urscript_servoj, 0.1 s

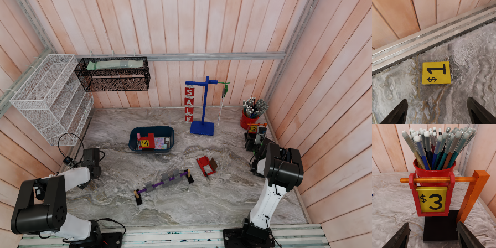R joints -21 115 38 62 -15 -3, 458 -432 84, 96 -9 -25, -10 -100 -1, 60. L joints 6 88 34 -9 -37 -50, 284 439 44, 29 64 -71, 91 -42 -1, 75. Camera -114 -51 893, 64 -2 -77, -3 -100 0
servoj([-0.3593, 1.9984, 0.6615, 1.0815, -0.2557, -0.0546]) # right
rq_move(87) # right
servoj([0.1110, 1.5322, 0.5925, -0.1568, -0.6422, -0.8640]) # left
rq_move(44) # left

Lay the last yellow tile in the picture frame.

servoj([-0.3689, 1.9382, 0.6142, 1.1023, -0.2737, -0.0561]) # right
rq_move(86) # right
rq_move(42) # left
